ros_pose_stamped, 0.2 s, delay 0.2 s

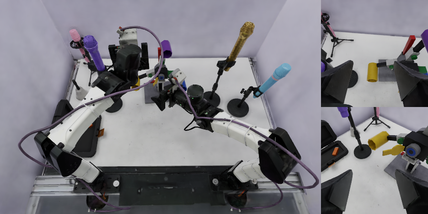R 325 19 261, 63 77 -12, 76 -64 -11, 80. L 406 127 389, 97 8 -25, 9 -100 1, 79. Camera -157 12 948, 51 1 -86, -1 -100 -1
right_pose: {position: {x: 0.3252, y: 0.0185, z: 0.2607}, orientation: {x: -0.693, y: -0.280, z: -0.585, w: 0.316}}
right_gripper: {position: 0.0799}
left_pose: {position: {x: 0.4062, y: 0.1273, z: 0.3894}, orientation: {x: -0.789, y: -0.037, z: -0.613, w: 0.023}}
left_gripper: {position: 0.0793}

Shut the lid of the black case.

right_pose: {position: {x: 0.3252, y: 0.0185, z: 0.2606}, orientation: {x: -0.693, y: -0.280, z: -0.585, w: 0.316}}
right_gripper: {position: 0.0798}
left_pose: {position: {x: 0.3894, y: 0.1490, z: 0.3798}, orientation: {x: -0.812, y: -0.025, z: -0.582, w: 0.039}}
left_gripper: {position: 0.0599}
